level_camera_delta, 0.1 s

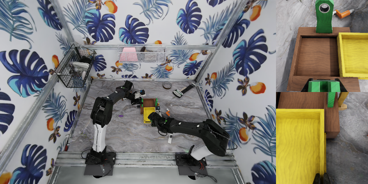R 146 845 409, -3 76 65, 100 1 3, 6. L 32 805 550, 76 65 3, 4 0 -100, 31. Camera 907, 0 78 63, 100 0 0

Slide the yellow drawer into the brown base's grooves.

R497499514501501500494 L500500500500500500487
